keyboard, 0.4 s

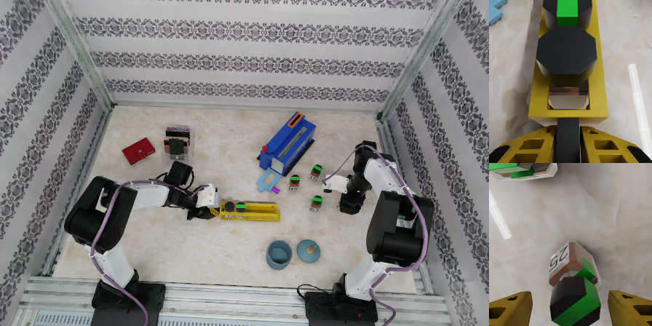R 343 892 417, 0 100 2, 30 -2 95, 50. L -87 925 398, 76 65 -2, -4 1 -100, 12. Camera 954, 1 85 53, 100 -1 0

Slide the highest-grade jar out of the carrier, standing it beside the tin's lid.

R> a44 r47 s3 i4 q1 j6 L> x12
